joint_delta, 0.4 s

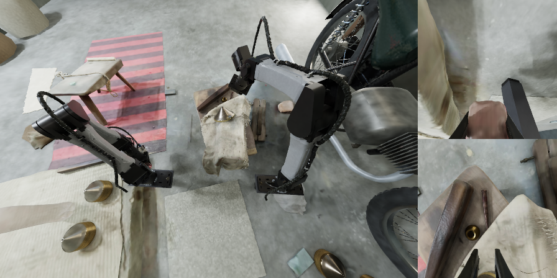R joints 26 120 103 -46 8 48, 471 -106 394, 46 7 -88, -34 -91 -25, 20. L joints 48 127 36 -19 -7 22, 85 431 131, -32 -18 -93, 41 -91 4, 34. Camera -39 5 884, 40 4 -92, 5 -100 -3

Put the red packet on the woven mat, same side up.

R500500500500500500501 L760331590236506546466
